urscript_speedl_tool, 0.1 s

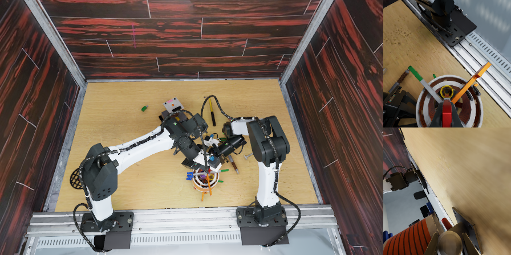R 78 892 329, -76 43 -49, 50 86 -3, 26. L 70 767 260, 57 71 -41, -61 3 -79, 8. Camera 936, 1 86 50, 100 -1 0

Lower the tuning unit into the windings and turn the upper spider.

speedl(in_tool([0.000, 0.000, 0.000, 0.00, 0.00, 0.00]), a=5) # right
rq_move(255) # right
speedl(in_tool([0.003, -0.002, -0.004, 0.09, 0.01, -0.06]), a=5) # left
rq_move(255) # left
